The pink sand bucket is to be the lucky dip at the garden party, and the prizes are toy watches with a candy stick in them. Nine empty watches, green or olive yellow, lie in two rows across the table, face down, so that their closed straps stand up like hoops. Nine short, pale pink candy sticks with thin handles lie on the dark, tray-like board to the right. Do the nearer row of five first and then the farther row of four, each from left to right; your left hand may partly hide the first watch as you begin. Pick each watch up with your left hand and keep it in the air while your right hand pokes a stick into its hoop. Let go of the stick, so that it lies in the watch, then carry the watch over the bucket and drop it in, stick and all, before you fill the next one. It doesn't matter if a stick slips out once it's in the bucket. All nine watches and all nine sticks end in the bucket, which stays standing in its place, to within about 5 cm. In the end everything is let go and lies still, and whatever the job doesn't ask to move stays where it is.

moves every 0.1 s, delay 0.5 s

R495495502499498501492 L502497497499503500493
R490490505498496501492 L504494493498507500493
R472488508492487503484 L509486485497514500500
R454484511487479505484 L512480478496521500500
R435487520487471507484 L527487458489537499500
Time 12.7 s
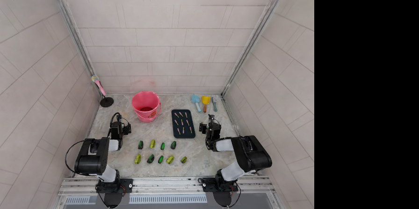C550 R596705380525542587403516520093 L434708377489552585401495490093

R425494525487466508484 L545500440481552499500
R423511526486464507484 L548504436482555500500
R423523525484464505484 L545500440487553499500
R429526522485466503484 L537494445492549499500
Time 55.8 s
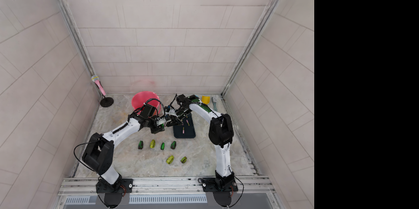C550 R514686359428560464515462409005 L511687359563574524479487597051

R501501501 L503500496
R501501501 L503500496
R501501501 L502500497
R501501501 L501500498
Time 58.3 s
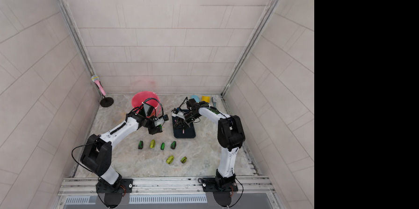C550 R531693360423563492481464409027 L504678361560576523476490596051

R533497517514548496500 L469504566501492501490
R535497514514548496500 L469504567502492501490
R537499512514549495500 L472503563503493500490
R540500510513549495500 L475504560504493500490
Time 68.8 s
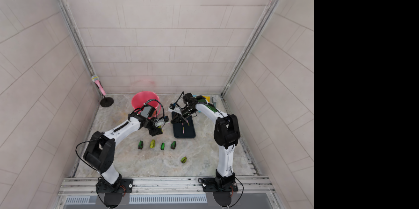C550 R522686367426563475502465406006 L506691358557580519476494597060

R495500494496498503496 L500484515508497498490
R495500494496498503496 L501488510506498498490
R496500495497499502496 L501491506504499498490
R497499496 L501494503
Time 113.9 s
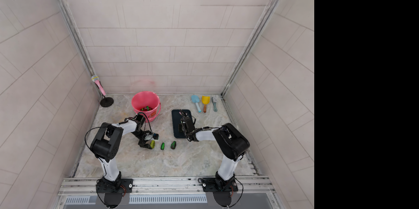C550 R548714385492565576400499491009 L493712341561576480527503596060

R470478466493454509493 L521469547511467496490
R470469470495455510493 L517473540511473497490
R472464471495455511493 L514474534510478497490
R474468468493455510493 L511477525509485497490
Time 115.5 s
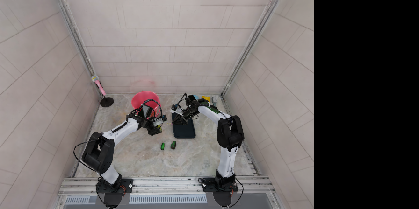C550 R524689367425563478497464407009 L505690360560576523474491596060

R495492494497498503493 L500503499
R495492495497499503493 L500503499
R495492496497499503493 L500503499
R495493496498499503493 L500503499
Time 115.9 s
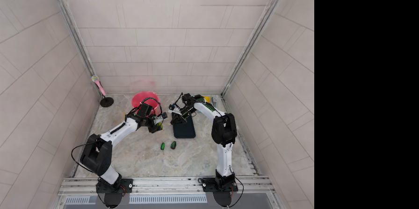C550 R523688366427563472505464407009 L506685363562573529472487595060

R497495497 L500503499
R498497498 L500503499
L500503499
L500503499
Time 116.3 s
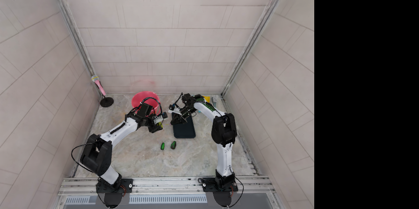C550 R522687365427561471506463407009 L506685363562573529472487595060

L500503499
L500503499
L500503499
R498501498 L502503498499501501490
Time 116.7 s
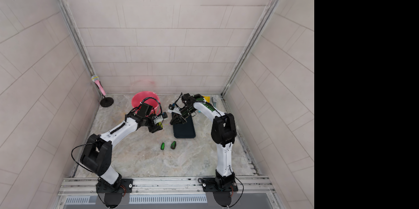C550 R521686365426560469507462408009 L506685363562573529472487595060

R496500496500498500493 L504502496
R491500493500497500493 L507502493500503501490
R489500490500496500493 L509501491500504501490
R487500488500496500493 L510501490500504501490
R487500488500495500493 L511500490500504501490
R488500489500496500493 L510500490500504501490
R489500490500496500493 L508500491500503501490
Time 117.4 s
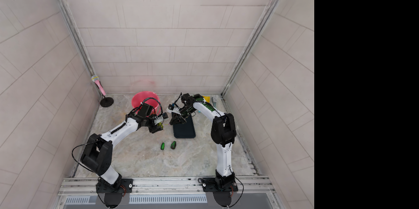C550 R520686364426560468509462408009 L507686362563573527474487596060

R492500492 L505500494
R495500495 L503501496500501501490
R498500498
hold
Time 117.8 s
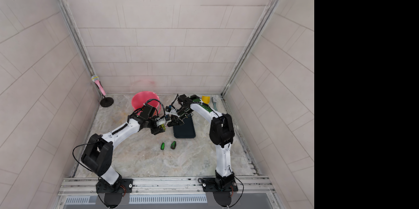C550 R516686359428560464514462409009 L511686358564573524479487597060

hold
hold
R500500500500500499514
R500500499500500499512
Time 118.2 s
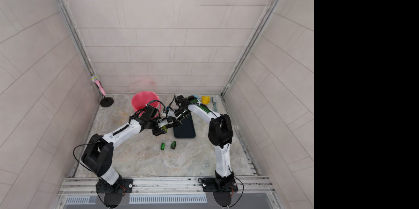C550 R513686357429560462517462409009 L513686356564573522481487597060

R501500498500499499509
R502500498
R510500499 L500500499
R517500500500498499500 L499500498499501500490
R531503514503503500500 L492500493497502501490
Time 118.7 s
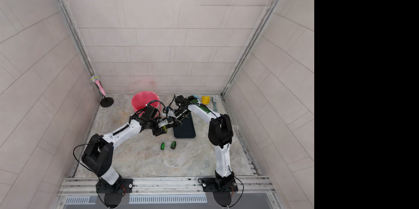C550 R513685357429559462517462409019 L513686356564574523481487597060

R543506528506509500500 L485499489496503502490
R545509543509524501500 L477488492495504502490
R540507552514534502500 L470474497496504501490
R535501550517540501500 L471453511500505499490
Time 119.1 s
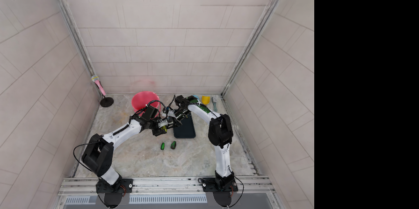C550 R514685357429559461518462409019 L513686356563574523481487597060

R532494554520542500500 L476440519502506498490
R534496554520543498500 L478440530505507496490
R539499556518545496500 L478453537504508497490
R542502556517546495500 L473478545502507498490
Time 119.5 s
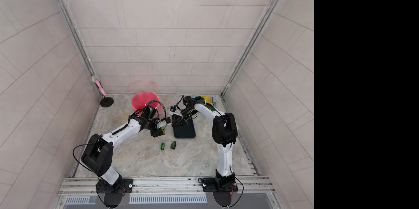C550 R530692366422560480494462408019 L506684357561577518481492598060

R545501556517547494500 L471491551502507498490
R547500554517548493500 L472500549502506498490
R549498552517548492500 L474501546503505498490
R550497550516548491500 L480503536503505498490
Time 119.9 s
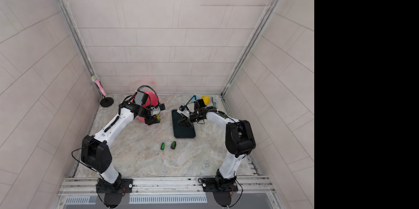C550 R538695373423563512462471412019 L500664369564572525481483597060

R551496548515548490500 L484503530503505497490
R548495544514544490500 L489504520501504498490
R543498538512540490500 L492504514501503498490
R534502531509533492500 L496503505500503498490
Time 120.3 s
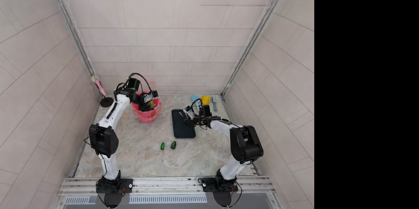C550 R550704382441567545427480434019 L490661390565571528481480596060

R529506525506527492500 L498502500499503498490
R521501521506519494500 L499501499499503498490
R514495519507513496500 L499501499500502498490
R509487519509509497500 L499503499
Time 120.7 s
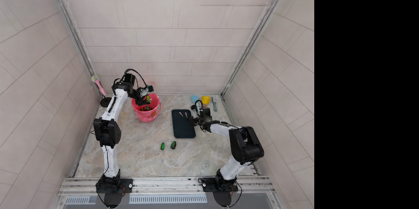C550 R563707392473568568405493470019 L485662400565569530481477595060

R506484519509507498500 L499503499
R505483518509505498500 L499503499
R505484517508505498500 L500503499
R505485517508504498500 L500502499
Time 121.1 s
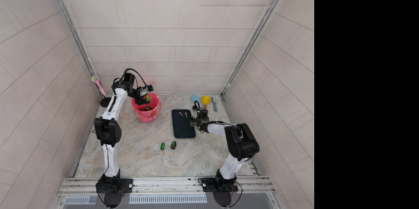C550 R567713393486572569401497484019 L485662400566569530482476595060

R504485516508504498500
R504487514507503499500
R503491509505502499500
R502496505
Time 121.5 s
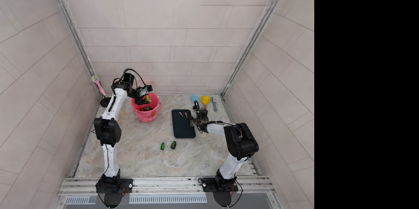C550 R568713394488571569401498486019 L485663400567569528483477596060

R501499502
hold
hold
hold
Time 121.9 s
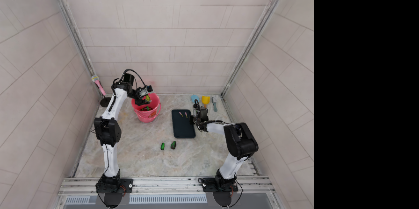C550 R569709398491567574401500488019 L485663400567568528483477596060

R495501504500500500508 L500499500500500500519
R490503508500501500508 L500499500500500500519
R479507516 L500499499499500500514
R471510521501500501500 L500499498
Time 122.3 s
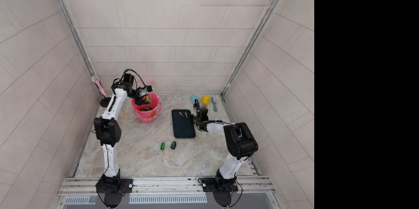C550 R569709398492566575401500489019 L485663400567568528483477596060

R477515516 L502499490497502501500
R487519509501500501500 L504498482495503501500
R498519501500500500500 L509496467494506501500
R501517498499500500500 L515492455493509502500
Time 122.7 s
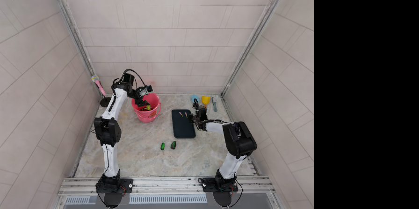C550 R566709401492565575401501489027 L485663400567568528483477596078

R502511497 L520491439494512502500
R502508496 L524489430496515501500
R502507495 L523501428497515501500
R503508494 L522510435498515501500
